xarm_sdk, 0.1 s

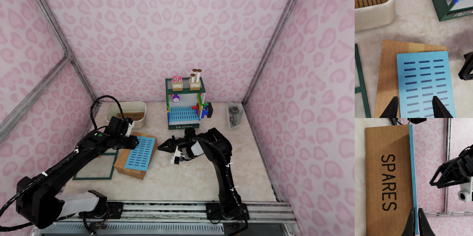R 290 35 98, -25 97 -1, 5 2 100, 5. L 289 172 161, 47 -23 -85, -20 -97 15, 47. Camera -145 -62 880, 64 0 -77, 1 -100 0
right.set_servo_cartesian([290.4, 35.0, 97.9, 90.5, -3.0, -165.7])
right.set_gripper_position(50)
left.set_servo_cartesian([288.6, 172.4, 161.2, 170.1, -30.2, -6.9])
left.set_gripper_position(434)

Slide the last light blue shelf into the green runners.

right.set_servo_cartesian([292.5, 23.5, 99.4, 90.2, -0.1, -168.2])
right.set_gripper_position(438)
left.set_servo_cartesian([303.9, 186.5, 136.1, 170.5, -29.1, -3.5])
left.set_gripper_position(369)
